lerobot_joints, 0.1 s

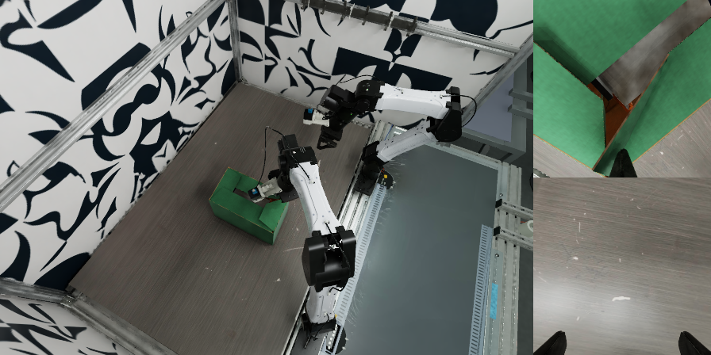R joints 9 59 54 -64 0 -2, 218 -268 160, 34 6 -94, 18 -98 0, 84. L joints -53 109 102 -75 -12 -101, 264 19 165, 24 3 -97, 75 -65 17, 0. Camera 127 384 944, 22 -45 -87, -90 -44 0
{"right_j1.pos": 8.6, "right_j2.pos": 59.5, "right_j3.pos": 54.0, "right_j4.pos": -64.4, "right_j5.pos": -0.3, "right_j6.pos": -1.5, "right_grip.pos": 91, "left_j1.pos": -53.0, "left_j2.pos": 108.9, "left_j3.pos": 102.1, "left_j4.pos": -75.3, "left_j5.pos": -12.3, "left_j6.pos": -101.3, "left_grip.pos": 0}

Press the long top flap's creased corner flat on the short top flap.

{"right_j1.pos": 8.6, "right_j2.pos": 59.5, "right_j3.pos": 54.0, "right_j4.pos": -64.4, "right_j5.pos": -0.3, "right_j6.pos": -1.5, "right_grip.pos": 91, "left_j1.pos": -51.9, "left_j2.pos": 104.1, "left_j3.pos": 95.7, "left_j4.pos": -72.0, "left_j5.pos": -12.3, "left_j6.pos": -100.2, "left_grip.pos": 0}
